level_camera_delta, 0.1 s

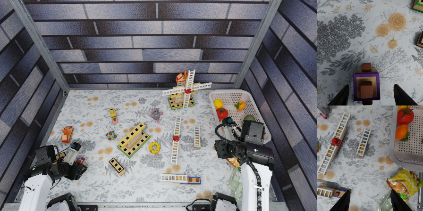R 266 668 337, -10 82 56, 98 0 17, 58. L -376 820 308, 20 86 48, 93 -2 -36, 66. Camera 874, 0 77 64, 100 0 0

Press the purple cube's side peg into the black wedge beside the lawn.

R500500500500500500501 L495504500499497502499
